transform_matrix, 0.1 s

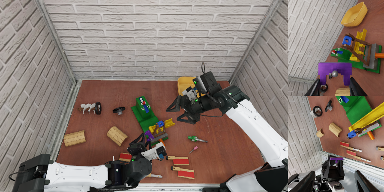R 256 -60 309, 14 67 -73, -20 -71 -68, 69. L 189 62 207, 94 -27 -20, -31 -48 -82, 45. Camera -131 70 901, 63 0 -77, 0 -100 0
right matrix: 0.969 -0.198 0.144 0.256 -0.243 -0.705 0.666 -0.060 -0.030 -0.681 -0.732 0.309; gripper: 0.069
left matrix: -0.123 -0.314 0.941 0.189 -0.835 -0.480 -0.269 0.062 0.536 -0.819 -0.203 0.207; gripper: 0.045

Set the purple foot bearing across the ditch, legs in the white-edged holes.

right matrix: 0.969 -0.199 0.144 0.256 -0.243 -0.705 0.666 -0.060 -0.031 -0.680 -0.732 0.309; gripper: 0.070
left matrix: -0.118 -0.245 0.962 0.176 -0.738 -0.627 -0.250 0.049 0.665 -0.739 -0.107 0.245; gripper: 0.039
